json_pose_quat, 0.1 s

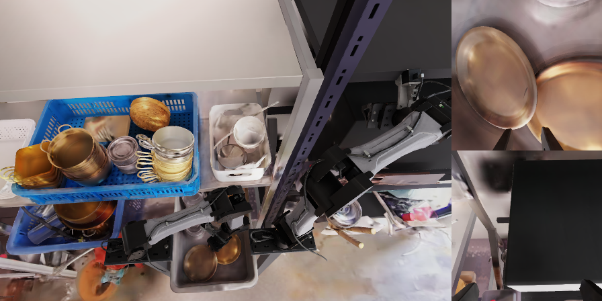R 270 -505 773, 84 -1 -54, -1 -100 1, 92. L 66 2 85, -21 33 -92, 61 -69 -39, 27. Camera -175 -36 1307, 53 -3 -85, -7 -100 0
{"right": {"position": [0.270, -0.505, 0.773], "rotation": [0.006, 0.876, -0.003, 0.482], "gripper": 0.092}, "left": {"position": [0.066, 0.002, 0.085], "rotation": [0.194, -0.919, -0.340, 0.042], "gripper": 0.027}}

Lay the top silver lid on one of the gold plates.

{"right": {"position": [0.270, -0.504, 0.773]}, "left": {"position": [0.069, -0.006, 0.092], "rotation": [0.188, -0.922, -0.335, 0.043], "gripper": 0.028}}
